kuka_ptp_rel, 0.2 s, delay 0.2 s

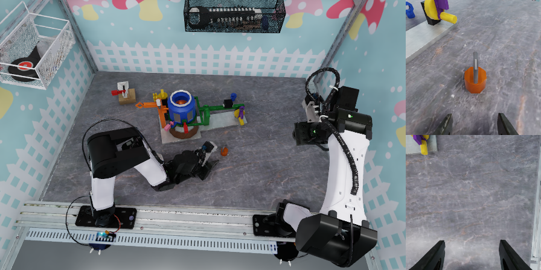R joints -16 60 69 -71 -10 -21, 234 -340 228, 49 4 -87, 12 -99 2, 55. L joints -62 110 31 56 -13 -6, 238 -57 32, 62 -67 -40, -73 -68 0, 44. Camera -198 -32 845, 56 2 -83, 5 -100 1

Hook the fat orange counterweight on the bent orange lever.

R: PTP_REL {A1 -0.23, A2 0.07, A3 0.04, A4 -0.09, A5 -0.37, A6 -0.49}
R: GRIP(55.6)
L: PTP_REL {A1 -0.08, A2 0.25, A3 -0.11, A4 0.54, A5 -0.11, A6 -0.05}
L: GRIP(45.3)
